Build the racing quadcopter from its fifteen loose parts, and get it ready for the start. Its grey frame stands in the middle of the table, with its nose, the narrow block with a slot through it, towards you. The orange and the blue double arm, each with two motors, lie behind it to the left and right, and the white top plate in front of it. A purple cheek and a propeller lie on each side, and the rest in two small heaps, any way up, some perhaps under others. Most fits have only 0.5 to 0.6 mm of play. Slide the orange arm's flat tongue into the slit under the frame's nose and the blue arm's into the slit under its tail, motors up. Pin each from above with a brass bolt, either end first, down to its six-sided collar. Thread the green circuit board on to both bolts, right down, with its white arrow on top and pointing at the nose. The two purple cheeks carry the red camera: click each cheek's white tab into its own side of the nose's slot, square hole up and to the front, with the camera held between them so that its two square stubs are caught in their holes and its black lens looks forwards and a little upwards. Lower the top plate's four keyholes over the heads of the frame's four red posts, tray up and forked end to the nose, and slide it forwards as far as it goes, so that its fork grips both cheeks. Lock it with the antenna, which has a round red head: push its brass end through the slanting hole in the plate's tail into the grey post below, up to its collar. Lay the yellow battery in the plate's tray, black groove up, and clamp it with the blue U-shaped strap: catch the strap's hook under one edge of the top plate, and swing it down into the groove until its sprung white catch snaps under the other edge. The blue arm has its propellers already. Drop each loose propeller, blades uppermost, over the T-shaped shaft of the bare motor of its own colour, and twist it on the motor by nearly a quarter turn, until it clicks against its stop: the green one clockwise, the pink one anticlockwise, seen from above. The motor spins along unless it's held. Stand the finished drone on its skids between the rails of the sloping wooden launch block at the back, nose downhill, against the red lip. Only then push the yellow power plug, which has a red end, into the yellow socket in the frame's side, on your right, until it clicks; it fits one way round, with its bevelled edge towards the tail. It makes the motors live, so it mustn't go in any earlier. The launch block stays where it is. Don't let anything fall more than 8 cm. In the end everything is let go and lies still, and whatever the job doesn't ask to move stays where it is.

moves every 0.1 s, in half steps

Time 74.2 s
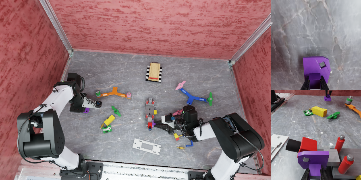C562 R527699302403525507506498600015 L429700325495600502494502400015

L493514500498506499490
L496504502
hold
hold
hold
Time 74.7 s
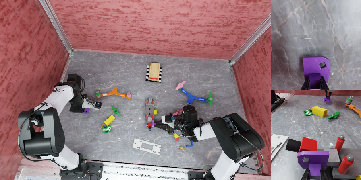C562 R527699302403525507506498600015 L429701325495600502492501400015

hold
hold
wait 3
L503506499498502499490
L504512498497504501490
L504512498
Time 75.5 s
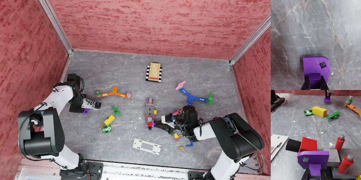C562 R527699302403525507506498600015 L428701325495600501492501400015

L503514499498504503490
L503514502497504505490
L502512504499504504490
L499508502
hold
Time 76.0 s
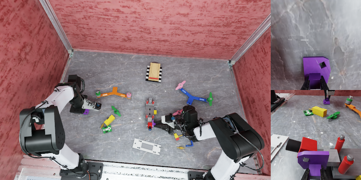C562 R527699302403525507506498600015 L428704325495600500492499400015

hold
hold
L502500501501502503518
L502500501501502503518
L502500501501502503515
hold
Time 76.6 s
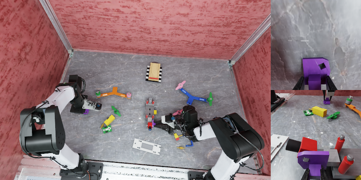C562 R527699302403525507506498600015 L428704325493600500490500400032

hold
hold
L502480494496500499500
L502462490494500498500
L487442498499492509500
L470424516508486520500
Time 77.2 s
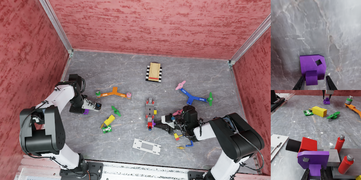C562 R527699302403525507506498600015 L427701324491600497491497400032

L471430517515484542500
L480442511516484557500
L503466499513492558500
L513482492510496553500
L511494488506496541500
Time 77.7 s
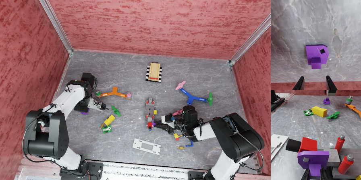C562 R527699302403525507506498600015 L430696325464593503490500401032

L509494494507498529500
L498494499505496518500
L492496497502494511500
L490498500503494507500
L493498500501494506500
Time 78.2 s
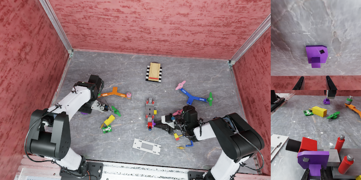C562 R527699302403525507506498600015 L431695325456590506489501401032

L494500498501496503500
L494500498
L496500499
hold
L492512502501496503500
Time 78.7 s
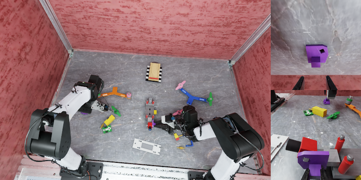C562 R527699302403525507506498600015 L430695325455589505491501400032

L488522504502494501500
L491520503
L492520502
L489518502
L492514502
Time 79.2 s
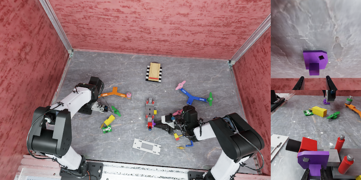C562 R527699302403525507506498600015 L429699324454589504493501400032

L493508503
L494508508
L494514508
L493518507
L492520504
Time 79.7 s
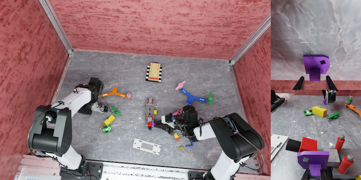C562 R527699302403525507506498600015 L429701325454589504493502400032

L492518502
L492516502
L493510503
L495506504
L497502505
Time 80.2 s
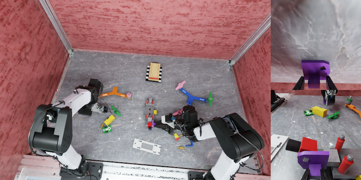C562 R527699302403525507506498600015 L428703324454589505494502400032

L496502502
L496502502
L496502502
hold
hold
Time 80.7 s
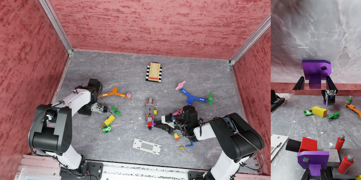C562 R527699302403525507506498600015 L428703325454589505493502400032

hold
hold
hold
L501500498500498500475
L501500498500498500475
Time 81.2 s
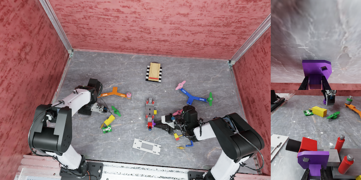C562 R527699302403525507506498600015 L428703325454589505493502400017

L501500498500498500487
L501500498500498500493
L501500498499498502493
L501500498500498500493
hold
hold
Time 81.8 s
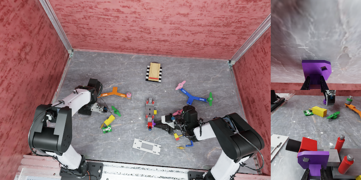C562 R527699302403525507506498600015 L428703325454589505493502400015

hold
hold
L501482491496500499490
L501462484491500499490
L532442476490498483490
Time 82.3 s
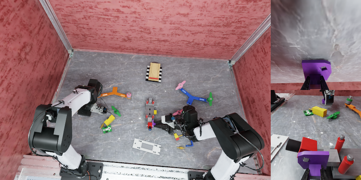C562 R527699302403525507506498600015 L428702322454589501494498400015

L562426477491498467490
L615418482499500438490
L657418485503504415490
L667430484505504401490
L660440484504504396490
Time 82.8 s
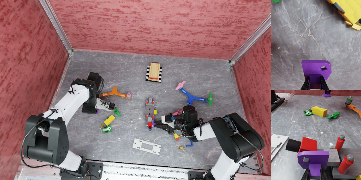C562 R527699302403525507506498600015 L447691320489599500493499400015

L646448487504502396490
L639448492508504394490
L629448497511504393490
L625448499514506393490
L620448506516506392490
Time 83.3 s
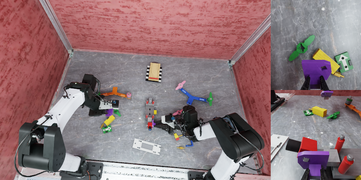C562 R527699302403525507506498600015 L467688316543590497496498400015

L617446510519504392490
L610452506518504400490
L604456501516504407490
L594458502515504418490
L585460503514504427490
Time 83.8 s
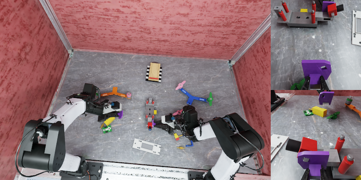C562 R527699302403525507506498600015 L482690313579561499499499400015

L579460506514506437490
L570462505513506443490
L561462503513506450490
L557462503513508453490
L552460502515508457490
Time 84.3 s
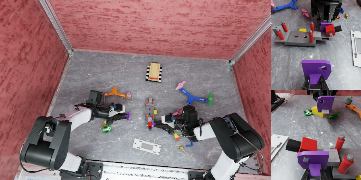C562 R527699302403525507506498600015 L492691311591542499500498400015

L548460501516508460490
L544458499515508464490
L543458498517510465490
L541458497517510468490
L539460496519510469490
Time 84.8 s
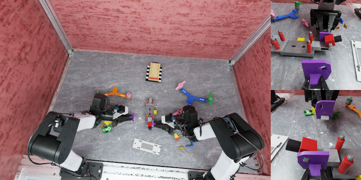C562 R527699302403525507506498600015 L499692309595531500501497400015

L538460495519510472490
L538460495521508473490
L538462495521508473490
L538464495521508473490
L538470495522506476490
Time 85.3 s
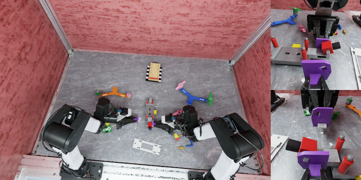C562 R527699302403525507506498600015 L505694307597523499500495400015

L538474495522506479490
L537484492523506482490
L536492491521508483490
L527506489516506487490
L521514490513506492490
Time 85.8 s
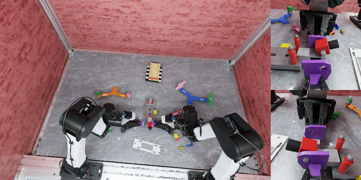C562 R527699302403525507506498600015 L510701303598520496497492400015

L514498497516504491490
L512480504520504489490
L509476504517504490490
L509476504516504491490
L509478504516504491490
